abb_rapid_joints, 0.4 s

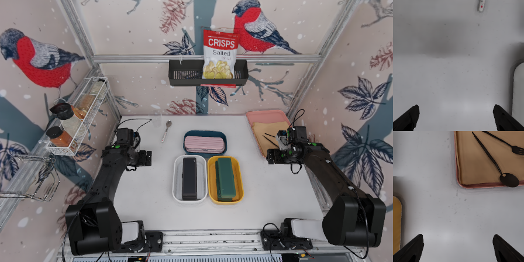R joints -4 76 59 -47 -1 -4, 312 -320 152, 42 1 -91, 0 -100 -1, 88. L joints 5 75 59 -48 2 4, 308 329 154, 42 0 -91, 1 -100 1, 91. Camera -128 74 882, 64 -1 -77, -2 -100 1
T_ROB_R: MoveAbsJ [-3.9,76.0,58.8,-47.4,-1.4,-3.7], vmax, fine, tool0;
T_ROB_R: g_MoveTo 88.5;
T_ROB_L: MoveAbsJ [5.3,75.4,58.6,-47.8,2.3,4.3], vmax, fine, tool0;
T_ROB_L: g_MoveTo 90.6;

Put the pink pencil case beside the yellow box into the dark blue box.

Stop;
